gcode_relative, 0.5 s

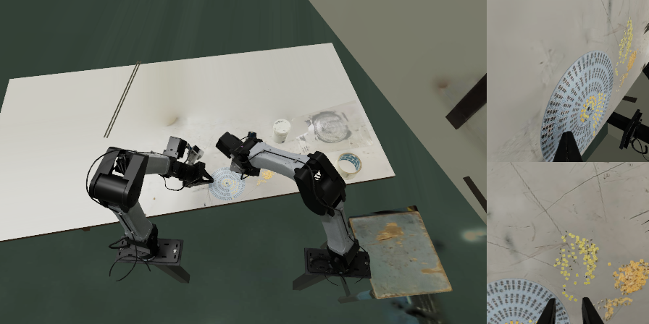R 314 3 50, 35 -7 -93, -16 -99 1, 25. L 267 137 21, 9 -72 -69, 6 -69 73, 0. Camera -182 4 1000, 48 1 -88, 6 -100 2

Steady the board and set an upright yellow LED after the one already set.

T1 G91 G1 X0.0 Y-4.2 Z-10.9 A0.0 B0.0 C0.0 S25.0
T2 G91 G1 X-0.5 Y0.0 Z-3.5 A0.0 B0.1 C-0.2 S0.2
